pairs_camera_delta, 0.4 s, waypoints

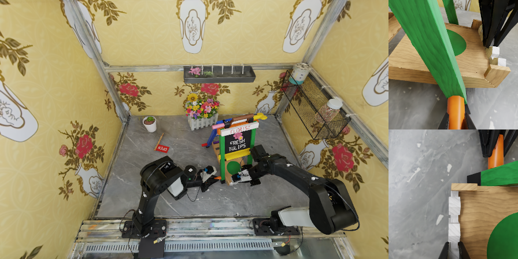R 241 268 845, -46 56 69, -28 -82 49, 10. L 117 269 878, 93 1 38, 27 69 -68, 16. Camera 889, -1 -65 -76

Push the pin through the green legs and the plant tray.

R: position x=-1 y=-5 z=-5 rotation rx=-0.1 ry=-0.1 rz=+0.4 grip=-1 | L: position x=+0 y=+0 z=+1 rotation rx=-0.2 ry=-0.2 rz=+0.1 grip=-2
